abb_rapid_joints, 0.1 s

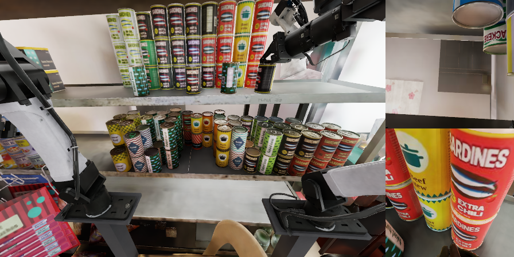R joints 19 53 77 -47 -7 -2, 260 -195 393, 83 42 -38, 45 -89 -1, 0. L joints 96 95 82 -90 56 -76, 110 578 219, 83 -4 -55, 2 100 -4, 92. Camera -245 -5 407, 89 8 -46, 7 -100 -3
T_ROB_R: MoveAbsJ [19.4,53.2,77.4,-46.9,-6.5,-2.0], vmax, fine, tool0;
T_ROB_R: g_MoveTo 0.0;
T_ROB_L: MoveAbsJ [96.2,94.9,81.6,-90.5,55.7,-76.4], vmax, fine, tool0;
T_ROB_L: g_MoveTo 91.8;

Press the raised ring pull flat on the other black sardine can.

T_ROB_R: MoveAbsJ [21.3,53.2,76.0,-47.1,-2.6,-0.9], vmax, fine, tool0;
